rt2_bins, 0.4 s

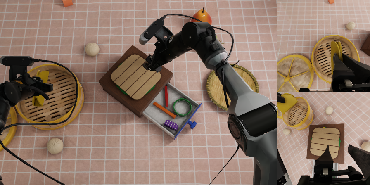R 450 -42 146, 17 47 -87, 78 -61 -18, 58. L 394 319 137, 54 -5 -84, -8 -100 0, 17. Camera 16 7 941, 38 0 -93, -5 -100 -2

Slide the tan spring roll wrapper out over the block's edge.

0 137 133 123 119 128 122 144 127 146 125 128 128 138 223
